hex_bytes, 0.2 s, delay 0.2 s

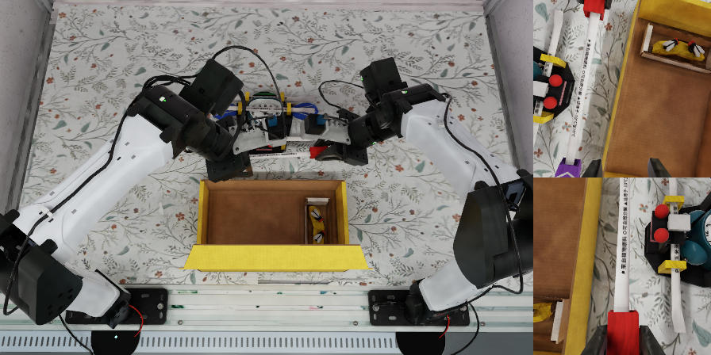R 117 764 309, -64 77 -4, -4 3 100, 26. L -31 695 255, 46 89 -1, 20 -11 -97, 30. Camera 867, 1 95 31, 100 -1 0

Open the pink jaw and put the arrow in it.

7FC7F77F68177FF808CC482F7678317F781468AC10
